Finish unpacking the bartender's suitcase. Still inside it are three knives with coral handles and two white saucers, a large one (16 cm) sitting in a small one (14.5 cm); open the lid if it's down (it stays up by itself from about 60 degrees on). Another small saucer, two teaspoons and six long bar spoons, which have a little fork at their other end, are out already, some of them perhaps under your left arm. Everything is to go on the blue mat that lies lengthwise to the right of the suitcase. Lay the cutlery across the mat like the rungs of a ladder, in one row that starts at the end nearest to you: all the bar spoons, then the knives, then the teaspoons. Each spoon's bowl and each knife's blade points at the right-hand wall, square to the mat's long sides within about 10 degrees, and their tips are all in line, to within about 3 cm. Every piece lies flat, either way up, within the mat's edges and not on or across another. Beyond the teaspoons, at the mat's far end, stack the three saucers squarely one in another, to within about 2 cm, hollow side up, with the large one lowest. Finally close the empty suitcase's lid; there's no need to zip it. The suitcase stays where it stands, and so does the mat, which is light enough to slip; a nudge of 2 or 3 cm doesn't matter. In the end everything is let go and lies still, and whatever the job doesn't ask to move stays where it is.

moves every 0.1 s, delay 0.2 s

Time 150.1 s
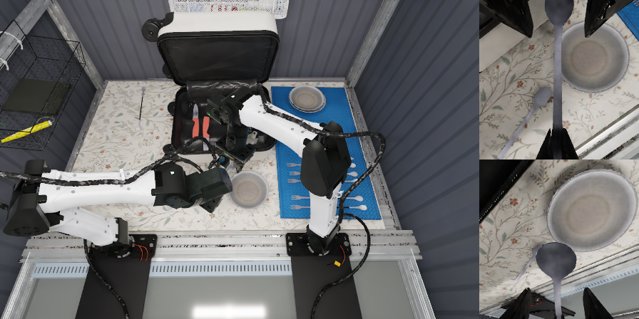C559 R497675347490598481583498444049 L484675328521588542580509441008

R498502498503499502500
R498501498503499502500
R499499498503499502500
R499498498503499502485
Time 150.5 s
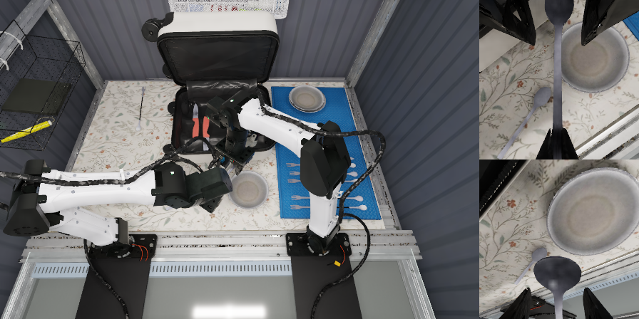C559 R497678347490598481582498443049 L484675328521588542580509441008

R500497498503499501485
R500496497503499501491
R500496497502499501500
R501496498502499501500
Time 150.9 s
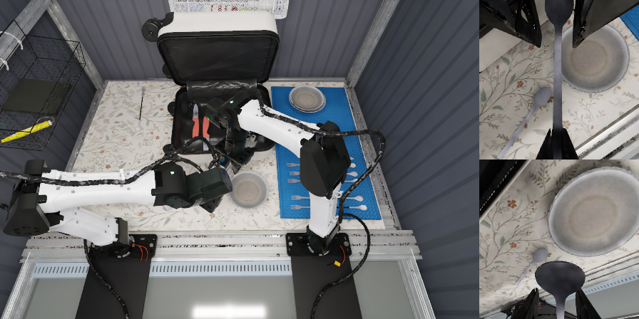C559 R496679347489598482582498443035 L484675328521588542580509441008

R501495499502499501500
R501495499502499501488
R501496500502499501488
R501498500502499501493
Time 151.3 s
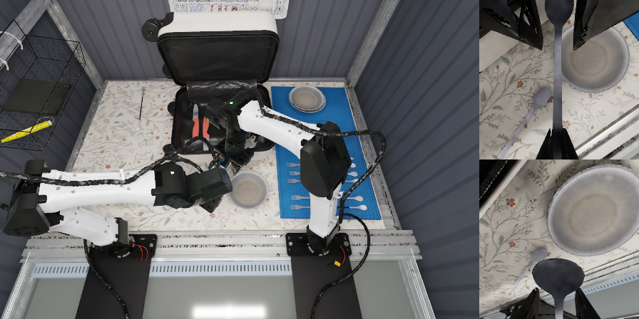C559 R496679346489598482583499444032 L484675328521588542580509441008

hold
hold
hold
R500500501500500499492
